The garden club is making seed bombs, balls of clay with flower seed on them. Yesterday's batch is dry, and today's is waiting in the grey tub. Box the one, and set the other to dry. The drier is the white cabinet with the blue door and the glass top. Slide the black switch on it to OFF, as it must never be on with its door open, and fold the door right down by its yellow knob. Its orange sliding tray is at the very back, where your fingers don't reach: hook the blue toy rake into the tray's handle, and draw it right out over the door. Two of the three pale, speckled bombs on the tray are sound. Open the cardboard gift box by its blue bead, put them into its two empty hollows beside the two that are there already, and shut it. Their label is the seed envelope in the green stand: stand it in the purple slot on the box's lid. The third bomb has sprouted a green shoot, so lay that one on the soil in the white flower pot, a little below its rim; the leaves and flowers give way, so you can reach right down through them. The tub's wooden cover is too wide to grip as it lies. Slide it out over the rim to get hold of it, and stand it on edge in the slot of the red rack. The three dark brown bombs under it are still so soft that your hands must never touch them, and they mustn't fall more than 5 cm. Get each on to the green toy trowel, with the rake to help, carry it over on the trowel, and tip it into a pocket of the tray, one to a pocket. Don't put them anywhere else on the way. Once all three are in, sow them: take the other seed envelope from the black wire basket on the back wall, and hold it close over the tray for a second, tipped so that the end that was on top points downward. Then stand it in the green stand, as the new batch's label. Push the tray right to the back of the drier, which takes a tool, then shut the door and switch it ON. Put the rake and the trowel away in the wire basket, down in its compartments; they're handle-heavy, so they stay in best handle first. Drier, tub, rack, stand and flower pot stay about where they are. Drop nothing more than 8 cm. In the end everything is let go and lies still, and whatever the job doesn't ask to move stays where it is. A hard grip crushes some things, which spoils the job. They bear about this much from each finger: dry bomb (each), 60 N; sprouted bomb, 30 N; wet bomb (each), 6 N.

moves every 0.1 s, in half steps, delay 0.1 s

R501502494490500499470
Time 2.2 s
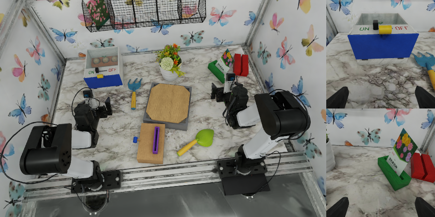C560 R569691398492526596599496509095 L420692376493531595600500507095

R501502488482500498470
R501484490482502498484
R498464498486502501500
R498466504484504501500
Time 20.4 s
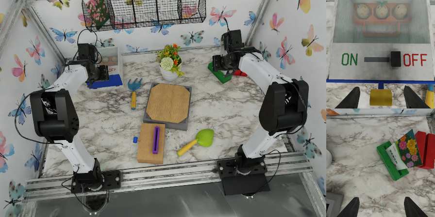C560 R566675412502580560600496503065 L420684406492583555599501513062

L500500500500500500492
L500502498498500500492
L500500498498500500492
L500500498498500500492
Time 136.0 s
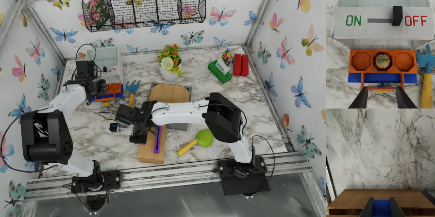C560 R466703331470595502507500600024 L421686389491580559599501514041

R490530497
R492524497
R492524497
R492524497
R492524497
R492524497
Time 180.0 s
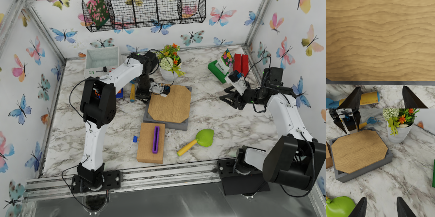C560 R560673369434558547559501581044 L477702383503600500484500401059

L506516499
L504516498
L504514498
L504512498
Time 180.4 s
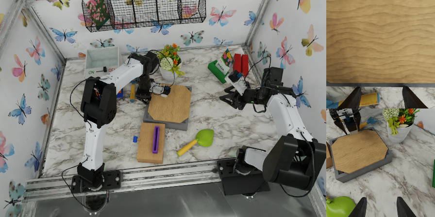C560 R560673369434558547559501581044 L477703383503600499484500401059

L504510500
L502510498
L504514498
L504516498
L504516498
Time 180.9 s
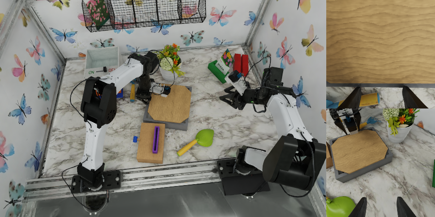C560 R560673369434558547559501581044 L477703384503600500484500401059

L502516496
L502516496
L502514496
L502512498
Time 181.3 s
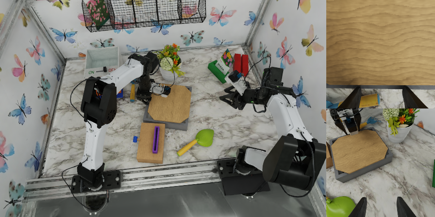C560 R560673369434558547559501581044 L477703384503600500484500401059

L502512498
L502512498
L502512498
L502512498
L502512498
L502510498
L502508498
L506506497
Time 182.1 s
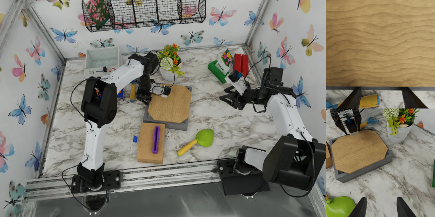C560 R560673369434558547559501581044 L477704384503600499484500401059

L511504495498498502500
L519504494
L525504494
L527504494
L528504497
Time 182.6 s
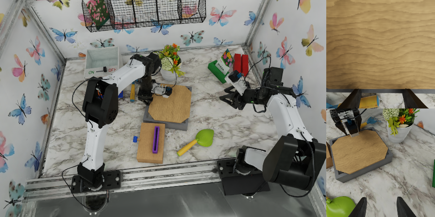C560 R560673369434558547559501581044 L479704383502600499485500401059

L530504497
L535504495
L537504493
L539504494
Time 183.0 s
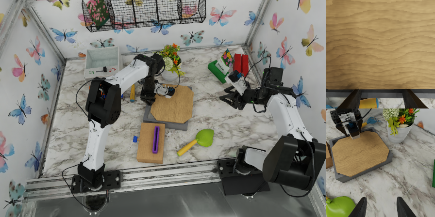C560 R560673369434558547559501581044 L482704382500600499485499401059

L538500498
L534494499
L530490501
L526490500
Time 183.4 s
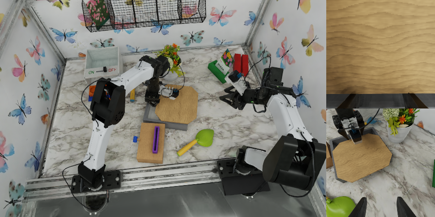C560 R560673369434558547559501581044 L487706382500600499485499401059

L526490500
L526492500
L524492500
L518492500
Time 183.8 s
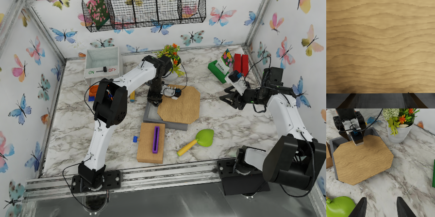C560 R560673369434558547559501581044 L489706382500600499485499401059

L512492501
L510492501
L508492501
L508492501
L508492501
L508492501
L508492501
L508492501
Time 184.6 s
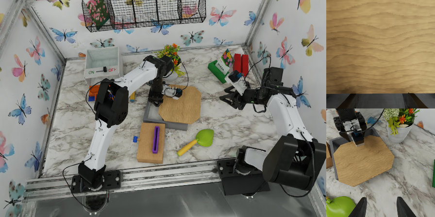C560 R560673369434558547559501581044 L490706382500600499485499401059

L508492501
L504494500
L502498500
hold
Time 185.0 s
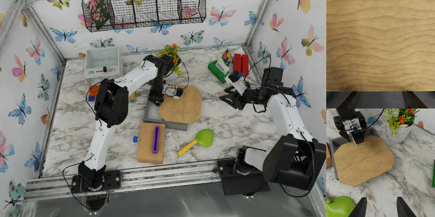C560 R560673369434558547559501581044 L491705382501600499485499401059

hold
R493504513484518523505 L483472490496504502500
R488508525470536545505 L466446481494506503500
R481520526458544560500 L446422481494506503500
R479526526456546564500 L433400484498508502500
R477524528458544562500 L407382489502506498500
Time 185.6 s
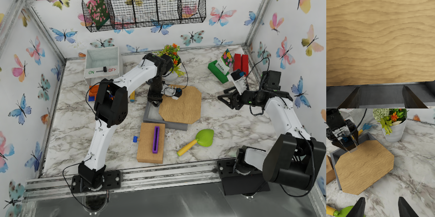C560 R559677371432553550569523569048 L488702379499600494484494402059

R477520528460542563500 L388370490507508495500
R479518528462542561500 L381374485507508491500
R479516528464542561500 L380388477503508490500
R479514528467540557500 L393400480505502472500
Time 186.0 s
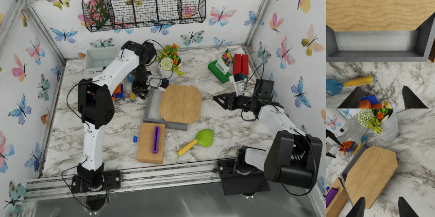C560 R556684372429545554570557543048 L473685381504600497484498401059

R481512528469538555500 L407406487508496455500
R485508531473538552500 L428414493514488437500
R489506531475538550500 L452416502519484427500
R491504531478538546500 L477428506523482422500
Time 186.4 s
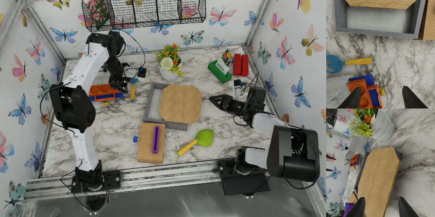C560 R552690372428538558556581517048 L456673380525597501494502400059

R493500531480538544500 L493434511526482420500
R495498532482538543500 L495436514526482420500
R495498532482538543500 L492432517528480420500
R492516519479532536500 L488428517529480422500
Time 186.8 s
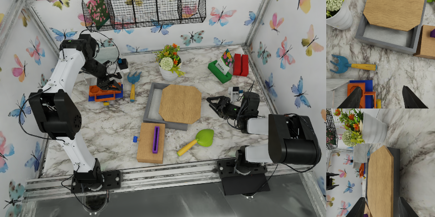C560 R550695373430533563538592493048 L451667381557581512511506401059

R487534507475524530500 L487426515529478422500
R493520505486518519500 L485424515529478424500
R499498512499514510500 L481426514527476426500
R504476518512510503500 L479432512526480436500
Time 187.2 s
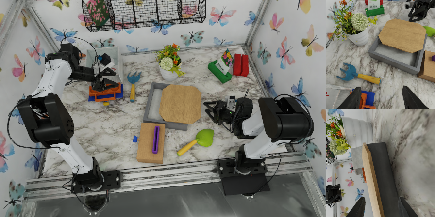C560 R547703372431536563523593473048 L447663383579555527530505405059

R504478516512508501500 L479436508523482446500
R503486512508506499500 L483440506524486458500
R503488510508504499500 L486446503521488466500
R503488510508504499500 L488448503521490472500
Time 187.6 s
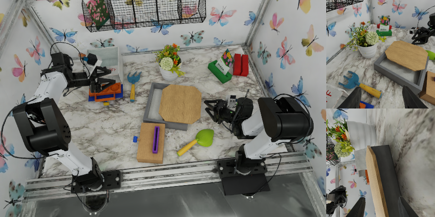C560 R547702373432533565521594474048 L444660384586532539542499409059

R503488510508504499500 L488450503520492478500
R503488510508504499500 L488464495518492482500
R503488510508504497500 L489476489513492485500
R503488510508504497500 L491478487513494491500
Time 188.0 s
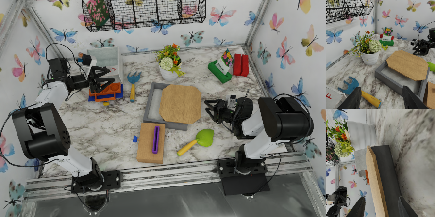C560 R547702373432533565521594473048 L443658384587520544546494412059

R501490508508502499500 L493470493514496497500
R501490508506502499500 L492466497516498501500
R501492506506502499500 L495470493516498503500
R501494506 L495474493516498503500
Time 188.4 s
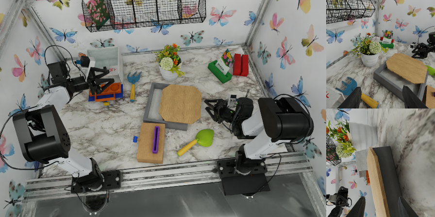C560 R548701373432533566521594475048 L443658384587517546547491412059

R501494506 L493474493516498503500
R501494506 L495476493516498503500
R501494506 L495478491514498503500
R501494506 L495480491514498503500
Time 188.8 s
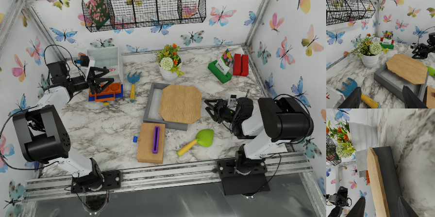C560 R548701373432533566521594475048 L443658384587516546547492412059

R500494504 L495480489514498503500
R500496504 L495480489514500503500
L495480489514500505500
L495480491514498505500
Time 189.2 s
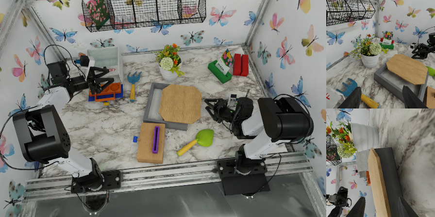C560 R548701374433532567521595476048 L443658384588515546547492412059

L493480491512498505500
L493478493514498505500
L493478493514498505500
L493478493516498505500
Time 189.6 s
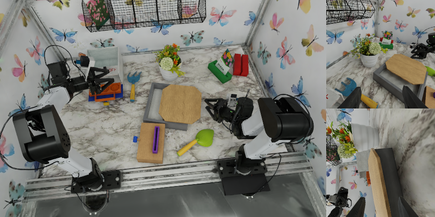C560 R548701374433532567521595476048 L443658384588516545547491412060

L493478493516498505500
L493478493516498505500
L493478493516498505500
L493478493516498505500
L495480493514498505500
L498488496510500503500
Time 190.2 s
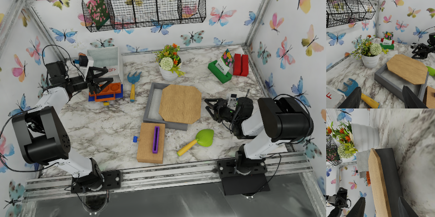C560 R548700374433532567521595476048 L442656383587515547548495412060

hold
L500506500
L500506500
L500506500
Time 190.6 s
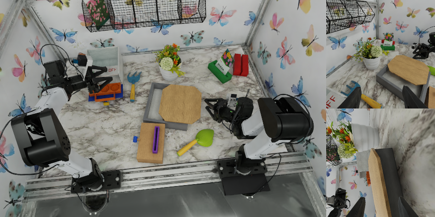C560 R548700374433532567521595476048 L442654383587514547548498412060

L500508500
R489498515504504500500 L500508500
R477494530508508501500 L500508500
R467500533506508501500 L500508500
R471496535506508501500 L500508498
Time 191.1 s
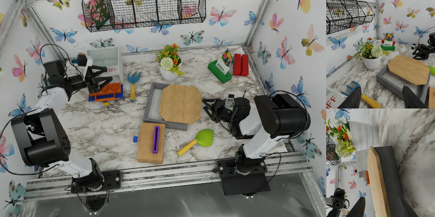C560 R544702375433532566522595476048 L442654383587514547548499412060

R479494532508508501500 L500506500
R486498525504506500500 L500506500
R486504517 L500506500
R487502513502502500500 L500506500
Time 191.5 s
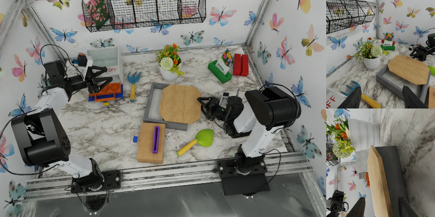C560 R539702378433531567521595477048 L442654383587514547548498412060

R487504511500500500500 L500506500
R489504511 L500506500
R487506509500500500500 L500504500
R487508507
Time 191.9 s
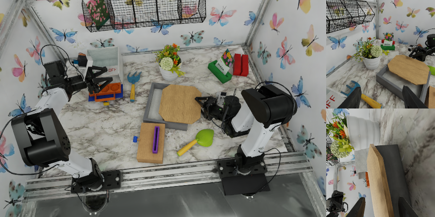C560 R537703378432531567522595477048 L442655383587514547548498412060

R493506505
R497500508
R501498508
R501500506
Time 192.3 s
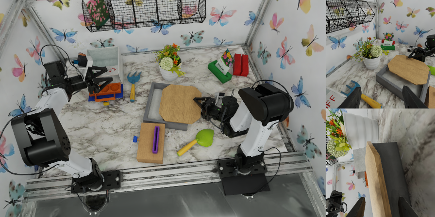C560 R535704378432532566522595477048 L442655383587514547548498412060

R501500506
R501500506
R501500506
R502502504
R500502504
R502502504
R502502504
R502502504
R502502504
R502502504
R502502504
R502502504
R502502504
R502500504
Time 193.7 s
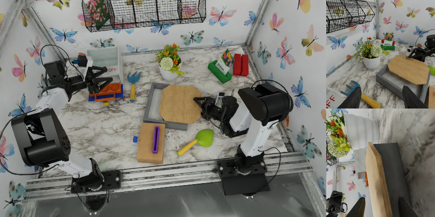C560 R535704379432532567522595477048 L442655383587514547548498412060

hold
R502494502500500500460
R500488502500500500460
R500476502500500500470
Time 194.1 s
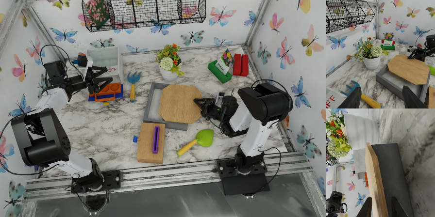C560 R535702380432529567521596480021 L442655383587514547548498412060

R505494494486500497488
R505506488478502494494
R505508488477502492494
R503500490478502494494
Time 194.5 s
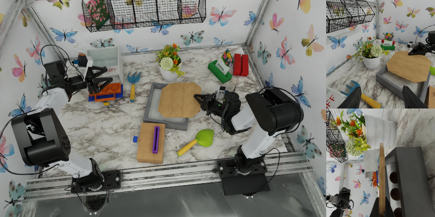C560 R534694381431525568519597485006 L442655383587514547548498412060

R498490496482502494494
R498496496486500497494
R498502496490500497494
R500504496492500499494
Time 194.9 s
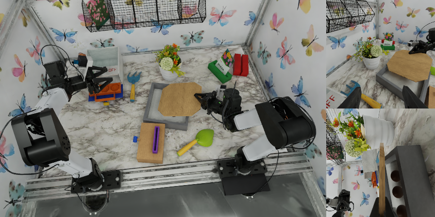C560 R534692381432530567521596479006 L442655383587514547548498412060

R498504496494500499494
R498504496494500499494
R498504496
R500504496
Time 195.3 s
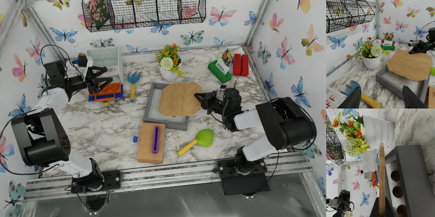C560 R534692381432530567521595479006 L442655383587514547548498412060

R500504496
R500504496
R500506496
R500504496
R500506496
R500506496
R498506496
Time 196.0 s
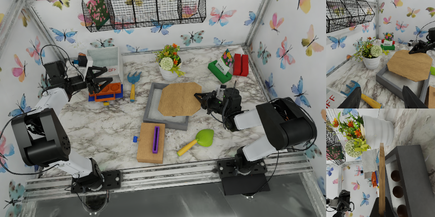C560 R534692381432530567521595479006 L442655383587514547548498412060

R498506496
R500506496
R500506496
R500506496
R498506496
R498506496
R500506496
R500506496
R500506496
R500506496
R500506496
R499478492493496513494
R499452490489494529494
R507430493491494533494
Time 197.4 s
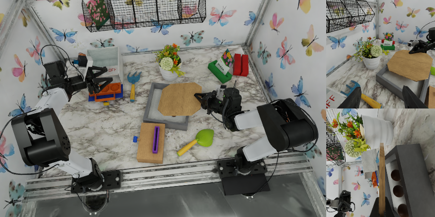C560 R535692380432531566520595476006 L442655383587514547548498412060

R514410501497494532494
R518408506504494518494
R519412510507494507494
R522430506508492497494
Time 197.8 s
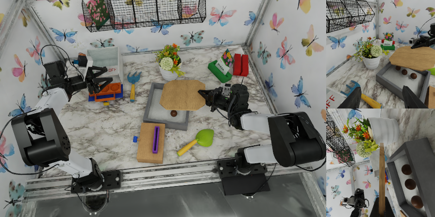C560 R538682380429527566508595471006 L442655383587514547548498412060

R524444504507492489494
R524454502507492485494
R522456500508490481494
R522456500510490479494
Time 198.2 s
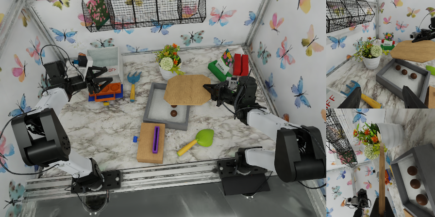C560 R543675382431530566513594470006 L442655383587514547548498412060

R524456500510490477494
R526454500510490475494
R528454501511490473494
R530452499511488471494
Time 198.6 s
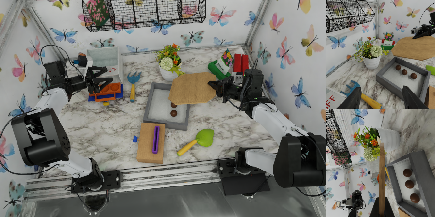C560 R548671382434539565524592469006 L442655383587514547548498412060

R530452499511488471494
R534452499511488469494
R536452501509490467494
R544454504508490461494
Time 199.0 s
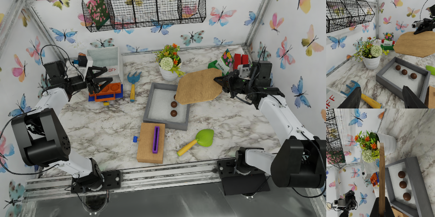C560 R553665383439547563538588471006 L442655383587514547548498412060

R550460507506492458494
R557464509504492452494
R563466512505492448494
R569464516505492444494
